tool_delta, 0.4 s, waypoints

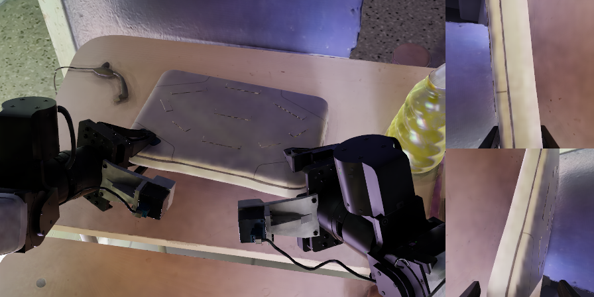R 86 626 413, -40 54 74, -9 -83 55, 71. L -111 645 477, 63 44 64, -21 89 -41, 37. Camera 706, -1 80 59, 100 1 0

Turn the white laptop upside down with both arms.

R490487529482504499492 L497477498507499506463
